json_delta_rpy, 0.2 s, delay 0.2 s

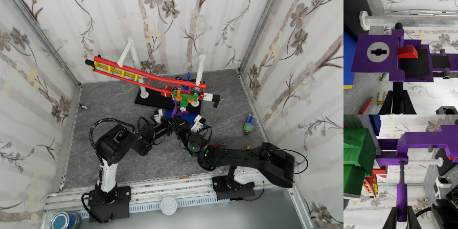R 272 -48 240, 94 35 0, 0 -1 -100, 14. L 320 -68 126, 46 -89 0, -1 0 100, 14. Camera -129 -4 961, 50 -3 -86, -10 -99 -2

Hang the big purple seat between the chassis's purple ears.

{"right": {"position": {"x": 5.2, "y": -1.9, "z": -0.1}, "grip": 0.00}, "left": {"grip": 0.00}}
